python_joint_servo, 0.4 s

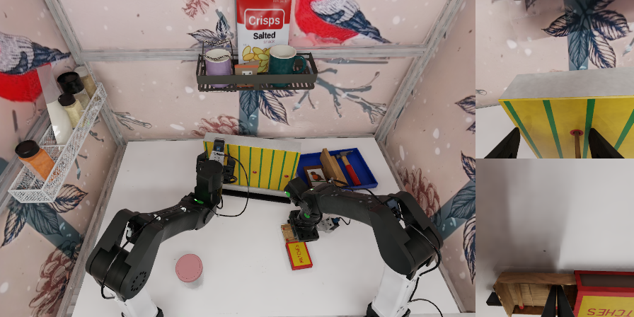R joints 30 106 63 -45 -4 112, 275 -135 18, -1 9 -100, -99 -13 0, 3. L joints -29 98 53 35 -25 5, 467 126 219, 98 -6 -17, -9 -98 -16, 69. Camera -121 64 888, 65 0 -76, -2 -100 -1
right.servo_j([0.516, 1.852, 1.099, -0.781, -0.068, 1.950])
right.gripper.move(0.003)
left.servo_j([-0.506, 1.708, 0.918, 0.612, -0.436, 0.081])
left.gripper.move(0.069)

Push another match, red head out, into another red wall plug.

right.servo_j([0.531, 1.795, 1.186, -0.936, -0.062, 1.938])
right.gripper.move(0.000)
left.servo_j([-0.586, 1.580, 0.740, 0.608, -0.398, 0.069])
left.gripper.move(0.070)
